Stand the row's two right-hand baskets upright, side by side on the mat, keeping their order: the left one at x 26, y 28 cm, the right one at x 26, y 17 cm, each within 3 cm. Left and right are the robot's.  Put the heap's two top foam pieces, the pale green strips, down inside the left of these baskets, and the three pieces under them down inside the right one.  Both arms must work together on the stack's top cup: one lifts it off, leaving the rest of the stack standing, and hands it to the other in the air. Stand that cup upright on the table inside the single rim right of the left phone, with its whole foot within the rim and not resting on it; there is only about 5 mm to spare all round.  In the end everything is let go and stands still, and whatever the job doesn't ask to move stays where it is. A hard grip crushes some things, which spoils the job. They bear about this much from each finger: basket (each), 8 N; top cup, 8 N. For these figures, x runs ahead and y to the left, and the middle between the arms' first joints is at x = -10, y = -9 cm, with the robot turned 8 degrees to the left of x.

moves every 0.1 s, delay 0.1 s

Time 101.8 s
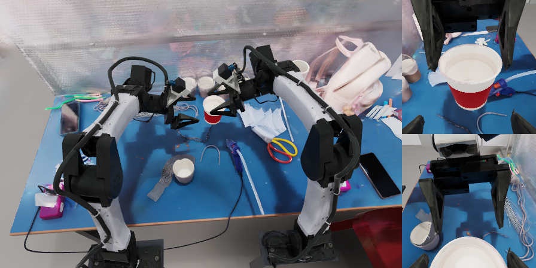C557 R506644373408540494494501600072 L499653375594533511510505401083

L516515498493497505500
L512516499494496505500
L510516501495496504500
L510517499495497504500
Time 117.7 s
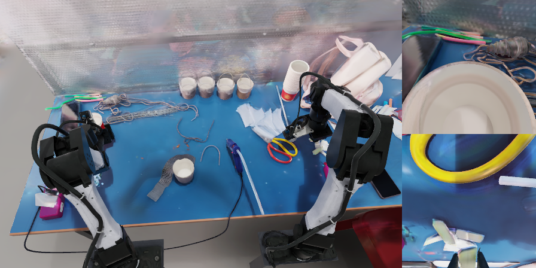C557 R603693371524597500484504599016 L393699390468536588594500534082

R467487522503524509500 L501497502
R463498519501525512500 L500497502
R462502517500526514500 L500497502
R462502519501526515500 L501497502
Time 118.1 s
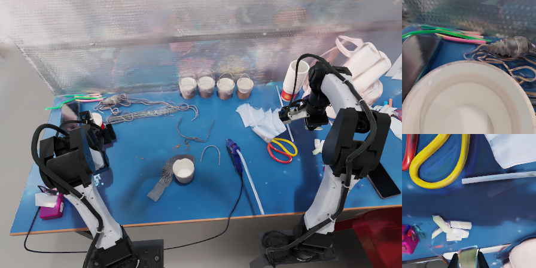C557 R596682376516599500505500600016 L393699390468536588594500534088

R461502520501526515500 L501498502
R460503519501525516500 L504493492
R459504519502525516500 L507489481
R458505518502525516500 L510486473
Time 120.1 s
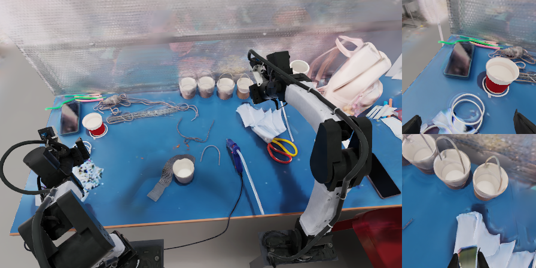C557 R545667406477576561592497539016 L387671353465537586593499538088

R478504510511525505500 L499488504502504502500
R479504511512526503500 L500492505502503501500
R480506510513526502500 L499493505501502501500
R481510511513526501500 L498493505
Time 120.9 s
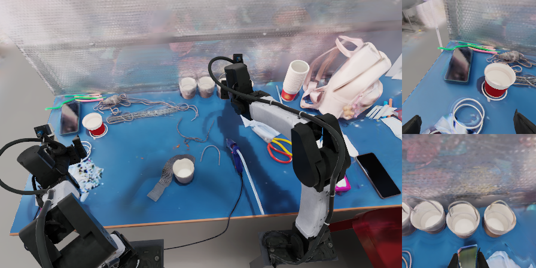C557 R527663415502549587600498499016 L386668354467534588594500535088

R492511509509519497500 L500502500
R493507509510517498500 L500502500
R490510508509515498500 L499502500
R490515504506513497500 L499502500
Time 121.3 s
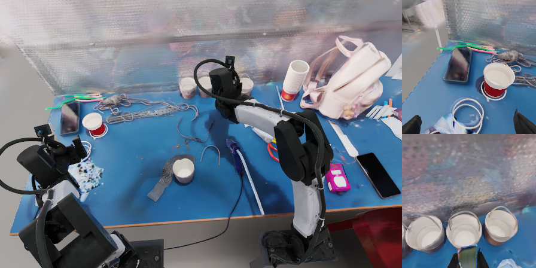C557 R524663418516539591599497484016 L387668354468535588594500535088

R492515503504510497500 L499502500
R492513503504510498500
R491512503505509498500
R489513503506509498500
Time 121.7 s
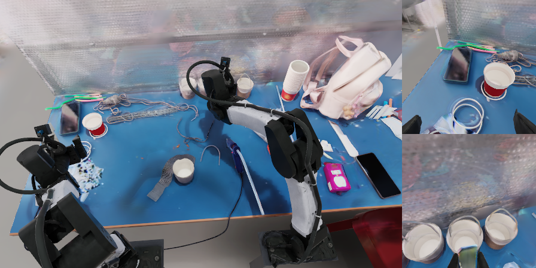C557 R522663420524533591597496476016 L386668354468535588594500534088

R488516501504508498500
R491517500502507498500
R493515499501505498500
R495514499501504499500
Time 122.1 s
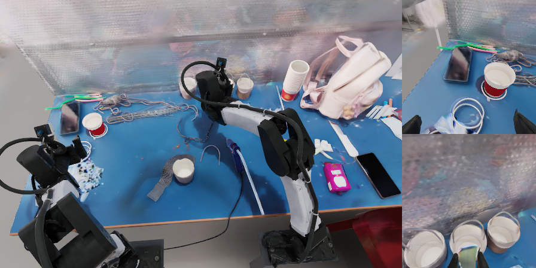C557 R520663421529529591596496471016 L386668354468535588594500535088

R494515499501503499500
R494516499
R493517498
R494516498
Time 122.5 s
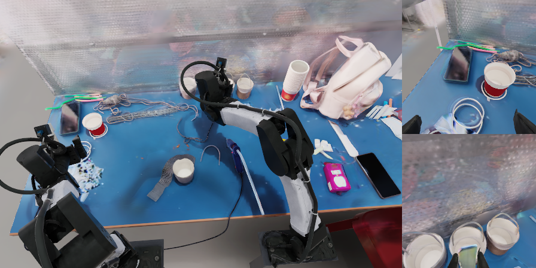C557 R520663421531527591595497469016 L386668354468535588594500535088

R496508498
hold
R501498500
hold
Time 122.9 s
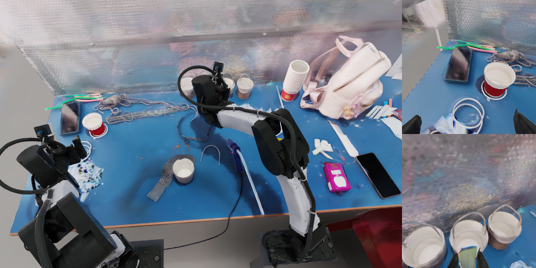C557 R519667421532528591595495468016 L386668354468535588594500535088

hold
hold
R506500510
R511500520499501500500
R514503527
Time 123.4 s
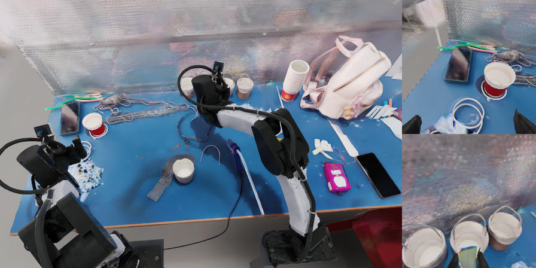C557 R519666422532527591595497468016 L386668354468535588594500535088

R517508529
R517518523496499500500
R512525517494498499500
R507529512493497500500
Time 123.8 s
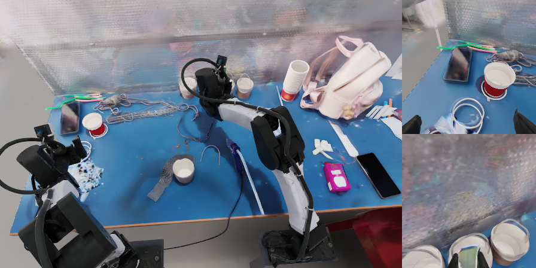C557 R522667429534527590594498465016 L386668354468535588594500535088

R505529511494497500500
R505521509495498501500
R507518508496499501500
R507515508496499502500
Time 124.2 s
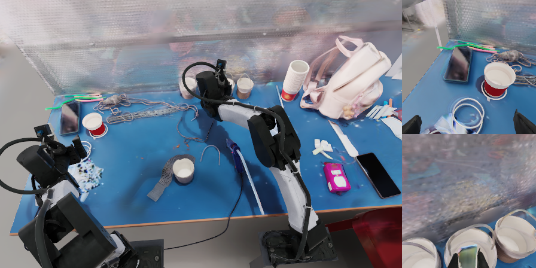C557 R522674431533531589594496467016 L386668354468535588594500535088

R507516508496499502500
R508517507496499501500
R507514506497499501500
R507513506497499501500
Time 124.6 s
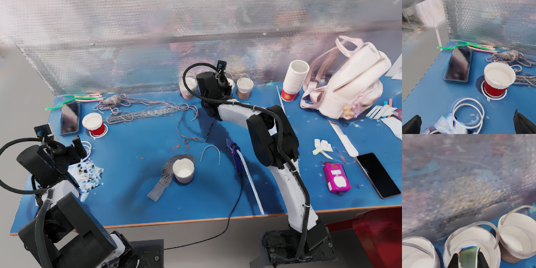C557 R522677432532533589594496467016 L386668354468535588594500535088

R507513506497499501500
R508514506497499501500
R508513506497499501500
R507511505497499501500
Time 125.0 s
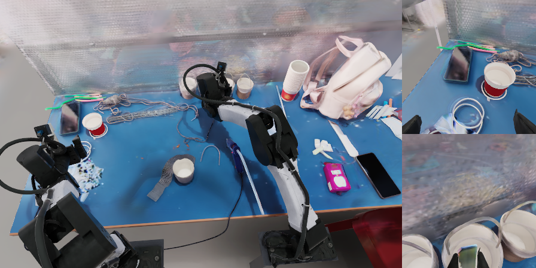C557 R522680432532534588594496467016 L386668354468535588594500535088

R507507505
R507506504
R507506504
R507506504
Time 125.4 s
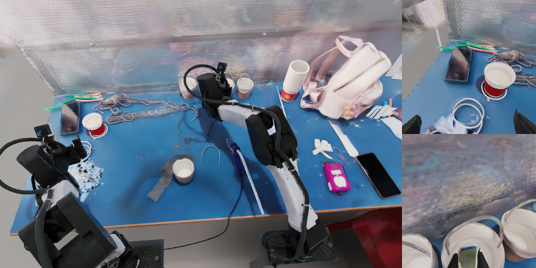C557 R522680433531535588595497468016 L386668354468535588594500535088

R506505503
R503504502
R500502501
hold
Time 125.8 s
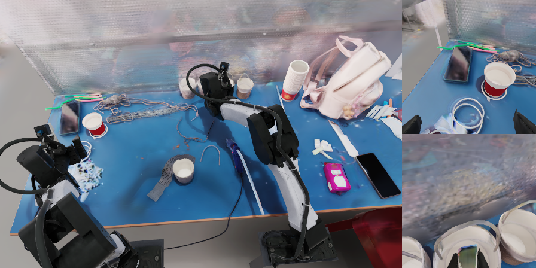C557 R524682434531536588595496468016 L386668354468535588594500535088

hold
hold
hold
R500500500500500500514
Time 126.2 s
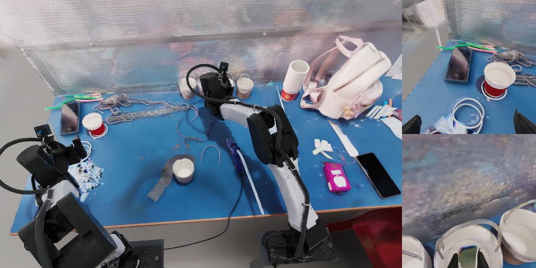C557 R524682434531536588595496468016 L386668354468535588594500535088

R500500499500500500509
hold
hold
hold
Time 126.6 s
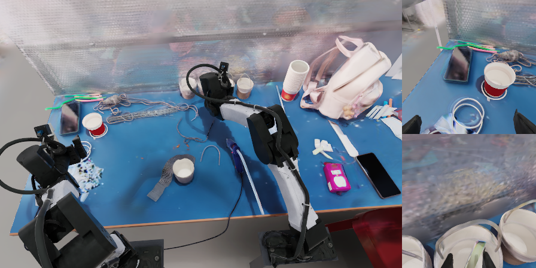C557 R524682434531536588595496468026 L386668354468535588594500535088

hold
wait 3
R497493495
R494485491
R491478483
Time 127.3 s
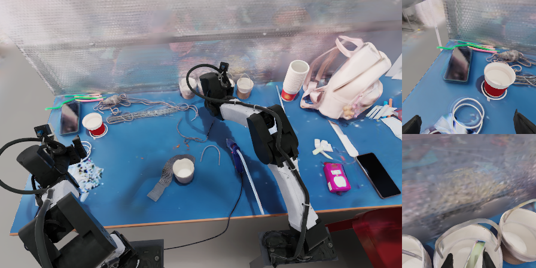C557 R524682434531537587595496468026 L386668354468535588594500535088

R490469476
R489460467502501502500
R490455462502502503500
R507459465499505505500
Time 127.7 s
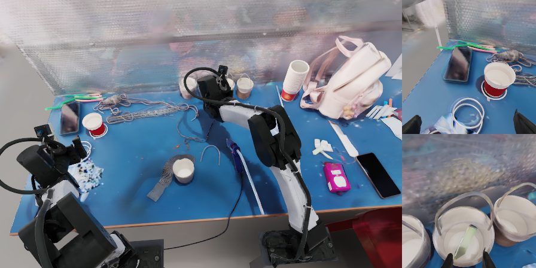C557 R523682427531542585595492469026 L386668354468535588594500535088

R522466469495507507500
R533474473493509509500
R536478476493509511500
R539481479492509512509
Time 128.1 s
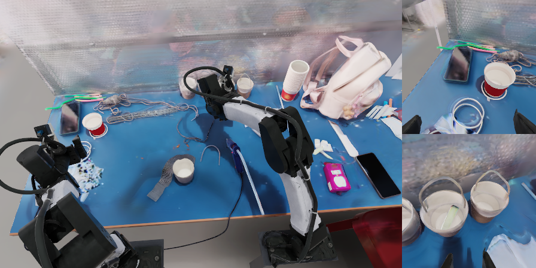C557 R529677416535553577593489465026 L386668354468535588594500535088

R538483479492509513509
R534484479492508513505
R531486478492507513500
R531487478492507513500
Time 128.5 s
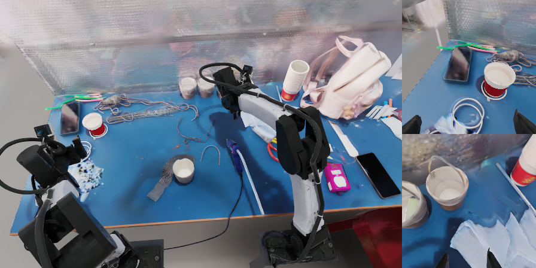C557 R543677409538567564590490457034 L386668354468535588594500535088

R531489477492507513500
R532490477492507513500
R532492477492507512500
R531493477492506512500
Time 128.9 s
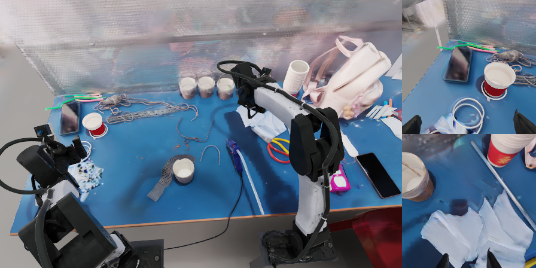C557 R555678402536579550586492450034 L386668354468535588594500535088

R530494476492506512500
R530495475492506512500
R530495476493506512500
R530496476493506511500
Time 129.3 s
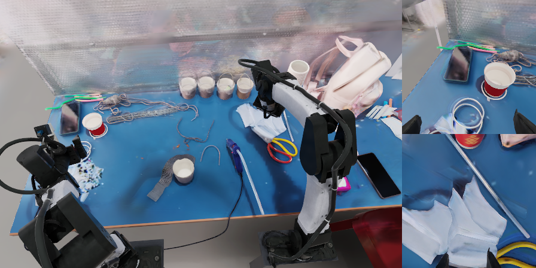C557 R567680395531588535582494443034 L386668354468535588594500535088

R529496476493505511500
R529497476493504511500
R529498476493504511500
R528499476494503511500
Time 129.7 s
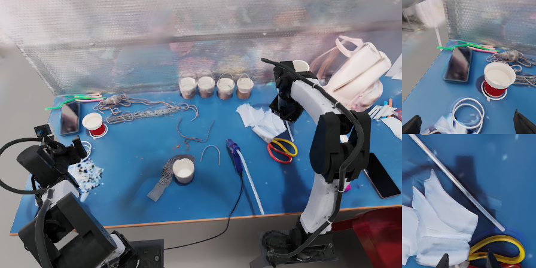C557 R579682387524595522576495435034 L386668354468535588594500535088

R527500476494503510500
R527501476494503510500
R527502477495502510500
R528505477495502510500
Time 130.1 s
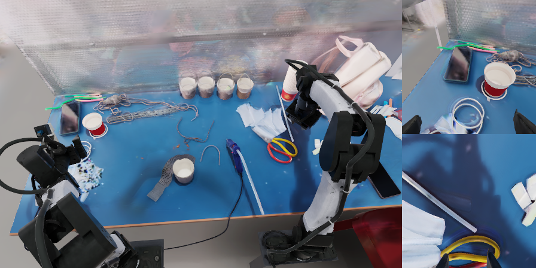C557 R591685380516598511571496429034 L386668354468535588594500535088

R527508476495502509500
R525511477495502509500
R521513479495501508500
R514512483496500507500
